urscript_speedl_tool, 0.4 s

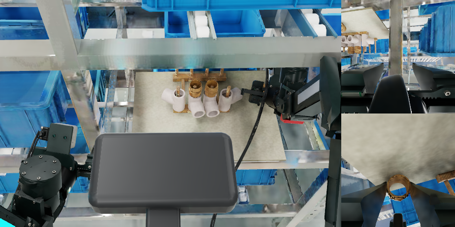R 255 818 614, -17 68 71, -97 -25 2, 36. L -191 666 356, 14 43 89, -99 0 16, 64. Camera 799, 0 83 55, 100 0 0

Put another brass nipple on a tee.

speedl(in_tool([-0.021, 0.011, -0.042, -0.01, 0.00, 0.05]), a=5) # right
rq_move(194) # right
speedl(in_tool([0.000, 0.000, 0.000, 0.00, 0.00, 0.00]), a=5) # left
rq_move(63) # left
